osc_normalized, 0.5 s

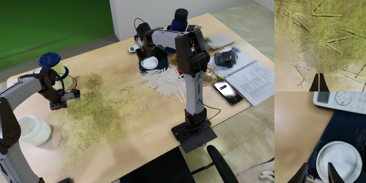R 481 -306 68, 38 4 -92, 10 -99 0, 37. L 381 205 19, 0 -7 -100, -100 8 0, 4. Camera -107 -8 742, 48 -21 -85, -42 -91 -1

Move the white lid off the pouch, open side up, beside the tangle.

[-0.013, 0.003, -0.119, -0.012, 0.022, -0.001, 0.22, 0.085, 0.344, 0.001, 0.006, -0.006, 0.000, 0.93]
